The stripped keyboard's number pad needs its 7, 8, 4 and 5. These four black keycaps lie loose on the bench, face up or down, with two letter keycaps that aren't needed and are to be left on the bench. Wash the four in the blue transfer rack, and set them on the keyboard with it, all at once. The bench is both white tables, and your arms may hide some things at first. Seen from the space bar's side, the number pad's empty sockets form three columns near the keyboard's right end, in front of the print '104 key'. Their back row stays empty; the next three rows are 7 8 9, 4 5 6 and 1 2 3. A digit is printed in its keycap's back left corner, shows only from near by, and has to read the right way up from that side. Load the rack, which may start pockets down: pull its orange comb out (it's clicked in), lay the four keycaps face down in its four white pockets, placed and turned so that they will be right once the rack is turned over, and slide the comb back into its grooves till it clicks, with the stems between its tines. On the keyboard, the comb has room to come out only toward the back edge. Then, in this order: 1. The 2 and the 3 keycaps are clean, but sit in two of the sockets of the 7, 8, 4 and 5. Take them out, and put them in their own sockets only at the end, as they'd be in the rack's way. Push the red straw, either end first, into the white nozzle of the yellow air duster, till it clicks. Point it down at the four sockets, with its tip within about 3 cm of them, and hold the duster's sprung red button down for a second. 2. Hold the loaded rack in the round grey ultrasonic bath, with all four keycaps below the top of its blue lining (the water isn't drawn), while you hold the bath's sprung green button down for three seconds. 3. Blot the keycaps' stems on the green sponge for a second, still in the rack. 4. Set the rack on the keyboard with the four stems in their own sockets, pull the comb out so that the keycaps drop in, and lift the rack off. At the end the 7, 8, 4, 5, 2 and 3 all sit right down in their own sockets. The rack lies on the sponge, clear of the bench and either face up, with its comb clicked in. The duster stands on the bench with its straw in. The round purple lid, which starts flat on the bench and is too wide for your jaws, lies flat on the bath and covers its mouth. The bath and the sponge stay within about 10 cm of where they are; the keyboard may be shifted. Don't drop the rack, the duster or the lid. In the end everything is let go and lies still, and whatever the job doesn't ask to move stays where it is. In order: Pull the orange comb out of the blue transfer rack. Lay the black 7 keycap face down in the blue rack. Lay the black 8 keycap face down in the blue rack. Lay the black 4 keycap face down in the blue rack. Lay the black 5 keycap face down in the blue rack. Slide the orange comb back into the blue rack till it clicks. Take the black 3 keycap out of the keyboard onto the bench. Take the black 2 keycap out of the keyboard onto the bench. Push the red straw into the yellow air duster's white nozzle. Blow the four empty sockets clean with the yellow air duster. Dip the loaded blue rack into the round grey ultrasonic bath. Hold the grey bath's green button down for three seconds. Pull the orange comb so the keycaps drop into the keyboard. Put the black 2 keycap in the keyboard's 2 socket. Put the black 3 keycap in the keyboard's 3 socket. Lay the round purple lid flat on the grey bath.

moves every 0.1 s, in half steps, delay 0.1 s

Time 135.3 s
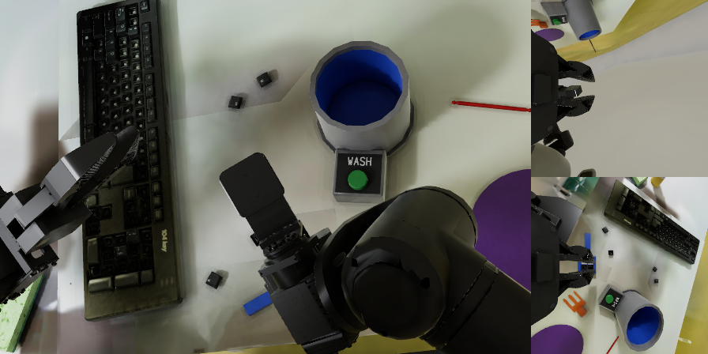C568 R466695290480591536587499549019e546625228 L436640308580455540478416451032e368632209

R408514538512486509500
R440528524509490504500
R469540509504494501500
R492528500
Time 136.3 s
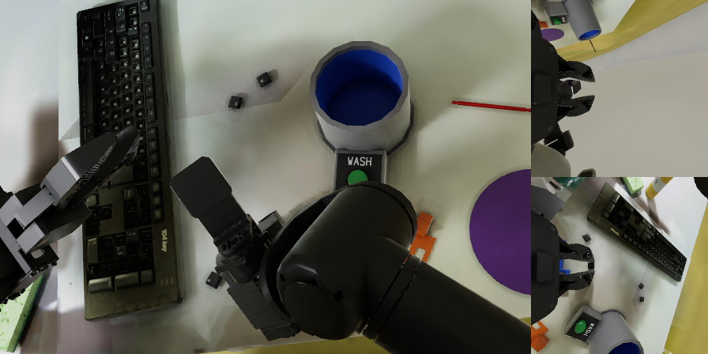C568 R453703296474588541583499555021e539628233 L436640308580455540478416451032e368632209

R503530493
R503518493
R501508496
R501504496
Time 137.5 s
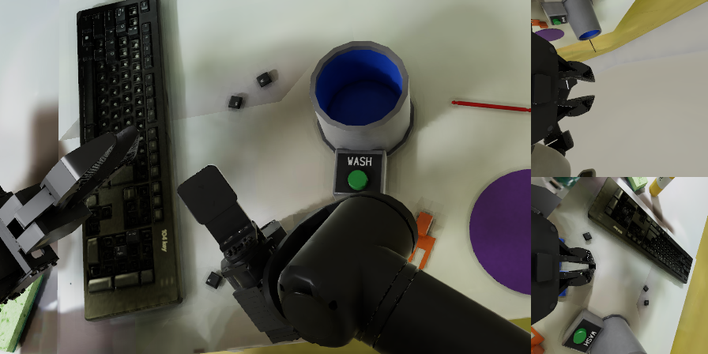C568 R453707295474588539583500556008e539628232 L436640308580455540478416451032e368632209

R500500502500500500495
R500500502502500500495
R500498502502500500506
hold
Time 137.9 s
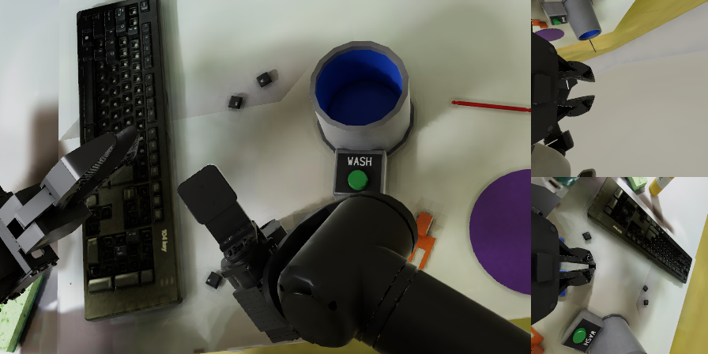C568 R453707295474588540583500556008e539628232 L436640308580455540478416451032e367632209

hold
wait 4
R502490500 L510544481505512523500
R502478500 L520590461509526549500
R496446507505502511500 L521604456511530557500
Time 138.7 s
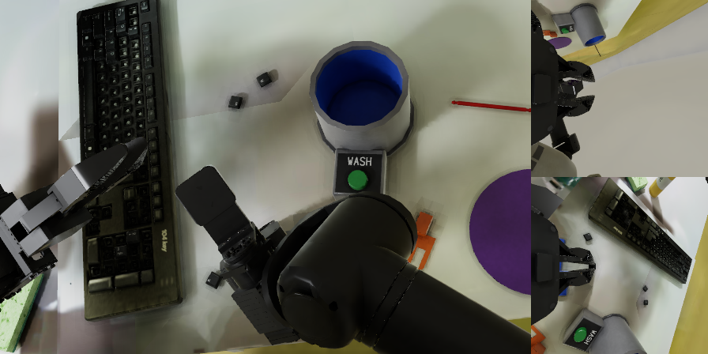C568 R453703295473587540583500556008e542627231 L438652303592474528492414449032e363630212

R491418514507502521500 L522602454511532555500
R482400527517504545500 L522604452510534553500
R472390539526506568500 L522604452510536553500
R482398527523502571500 L524604451512538551500
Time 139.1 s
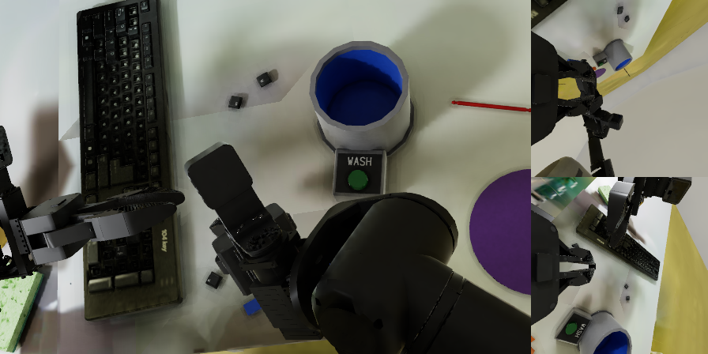C568 R448684301448569551581520555008e550623226 L442672294600507507510418443032e358627220

R479400525521500571500e533476429 L524602451512540551500
R481402531519500574500e498500439 L524604451509540549500
R481406531515498574500 L524602451511542549500
R494454520507498539500 L518558471506526527500
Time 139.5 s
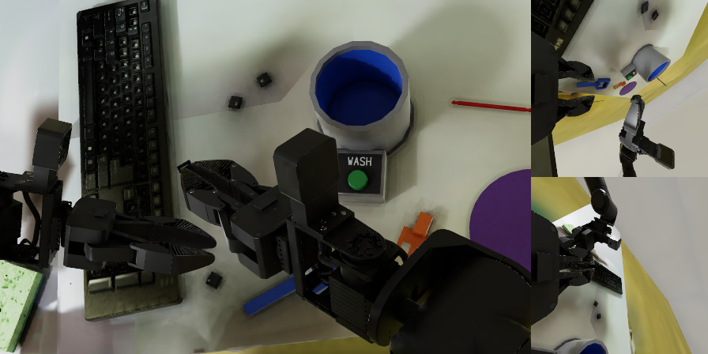C568 R442660307420522556558553562008e555619215 L445694285588544482521429432032e358625228

R504496509502502508500 L512512489501508506500
hold
hold
hold
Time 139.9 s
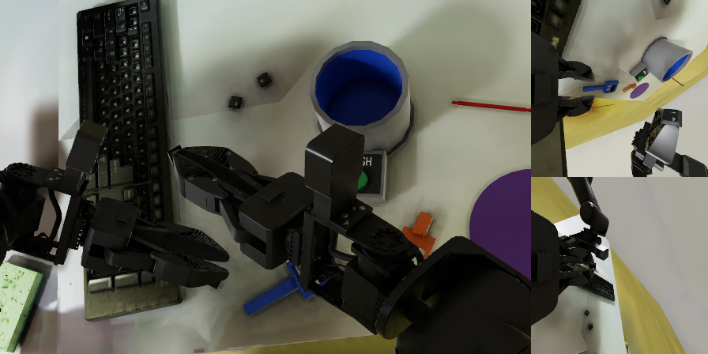C568 R442660308420519557557554562008e556619216 L447696283586546479520430431032e360625232

hold
R508508492511482475500
R516516482524466451500
R524506488532462443500
R520508481530460444500
R518508481531458446500
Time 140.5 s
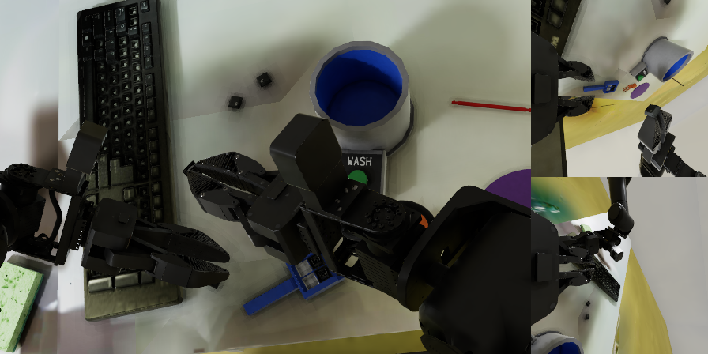C568 R447665303419543541552519583008e563612225 L447696283586546479520430431032e360625232

R518508481531458446500
R516508482530454450500
R514508480526450453500
R518514481525448455500
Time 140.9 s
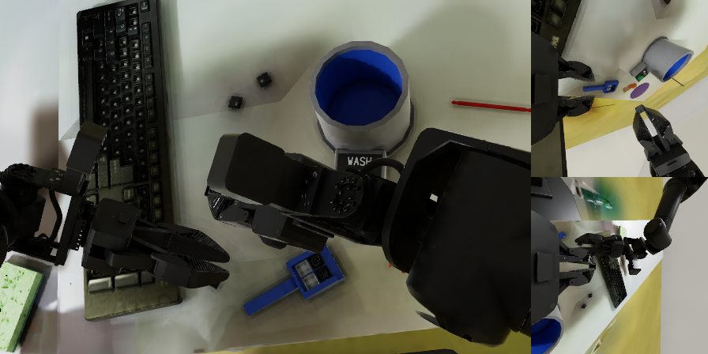C568 R452669298431568524516483597008e566604239 L447696283586546479520430431032e360625232

R516512480523446458500
R520520481519442459500
R518520479516438463500
R521526483513436466500e481490550
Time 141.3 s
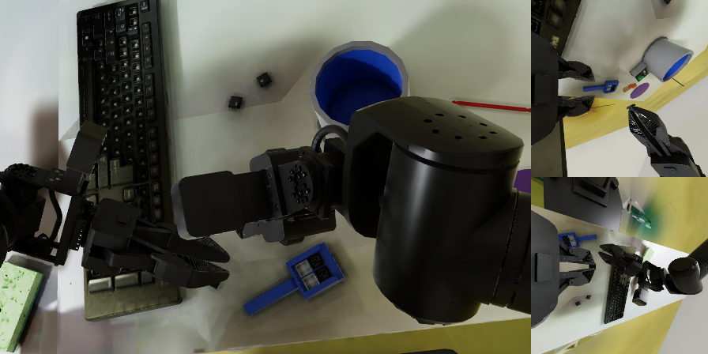C568 R456674293446584506467473590008e564601251 L447696283586546479520430431032e360625232

R523528482511436467500e476494547
R523530482507436470500
R523530482504434472500
R526534488501432477500
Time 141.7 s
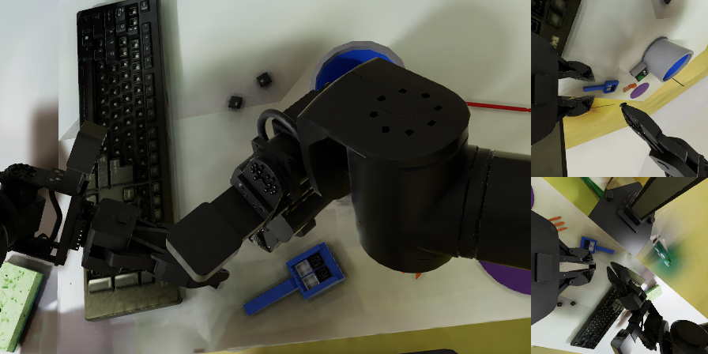C568 R460679288464593489427480566008e559599260 L447696283586546479520430431032e360625232

R524534488497432480500
R526536490494434481500
R524536488490432484500
R524538488487432487500
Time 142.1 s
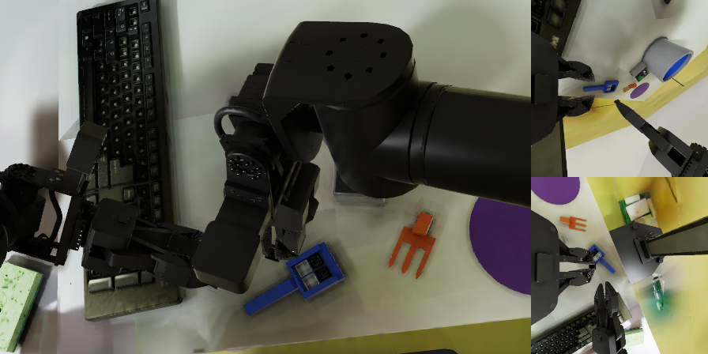C568 R465686283487595471402492520008e547600270 L447696283586546479520430431032e360625232

R524538488483432490500e406518546
R526540488483432488500e391518542
R524542486483432488500
R517546492486450491500
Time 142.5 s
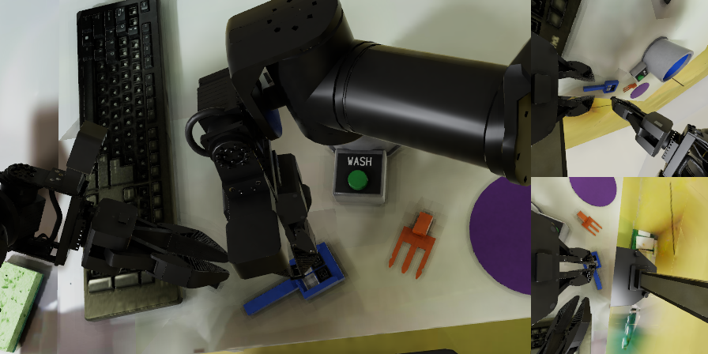C568 R470694279513590458405498468008e528603278 L447696283586546479520430431032e360625232

R512552499490468492500
R508536500497484495500
R501518498
R502506500
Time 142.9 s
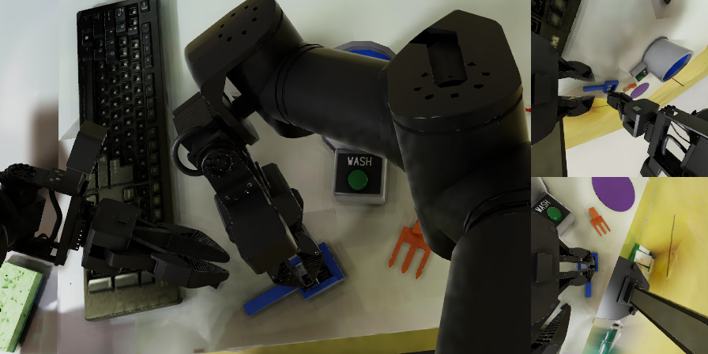C568 R471701279522588458411500454008e513605280 L447696283586546479520430431032e360625232

hold
hold
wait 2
R498502500
R499504502500496500500
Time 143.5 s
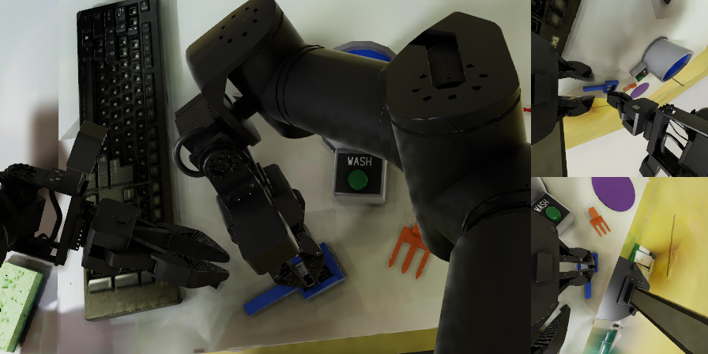C568 R471702279522588457411500454008e512605280 L447696283586546479520430431032e360625232

R499508502
R499508502
R502508501
R502510500
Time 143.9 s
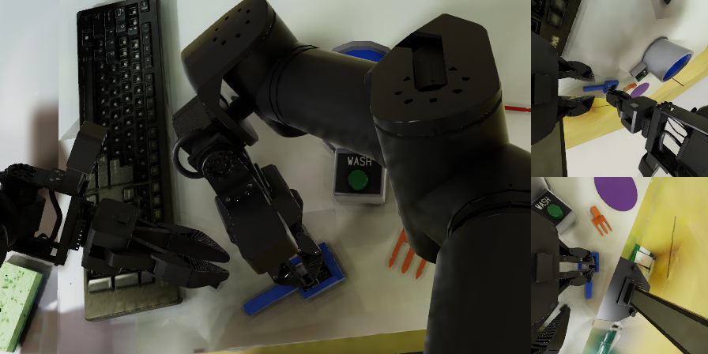C568 R471703279523588458412500453008e510606280 L447696283586546479520430431032e360625232

R500506498
hold
hold
hold
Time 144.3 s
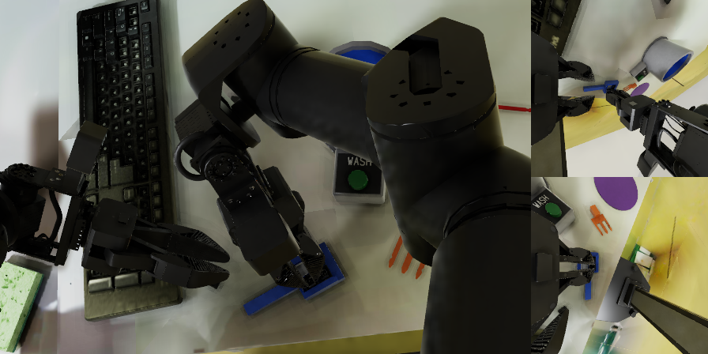C568 R471704279523588458412500453008e509606280 L447696283586546479520430431032e360625232

R500500500500500500514
R500500500500500500505
hold
hold
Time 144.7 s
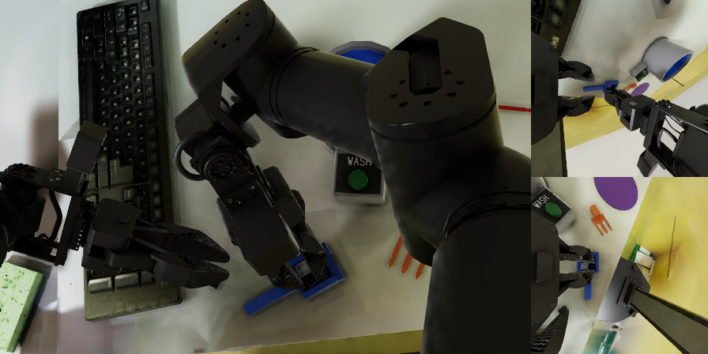C568 R471704279523588458412500453014e510606280 L447696283586546479520430431032e360625232

hold
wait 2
R500490500
R500478500
R503454503
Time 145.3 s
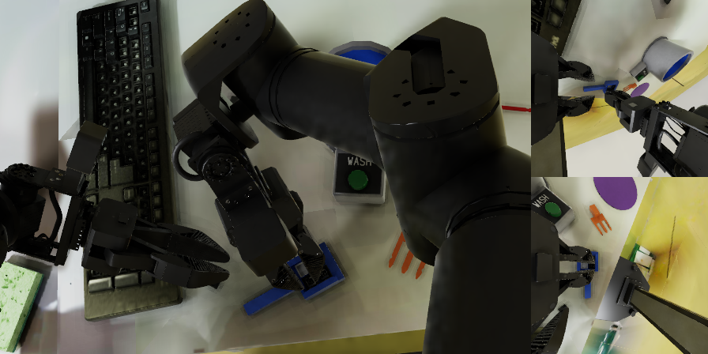C568 R471702278522588458412500453013e511605280 L447696283586546479520430431032e360625232

R503436505
R503460505
R503488503
R504500501
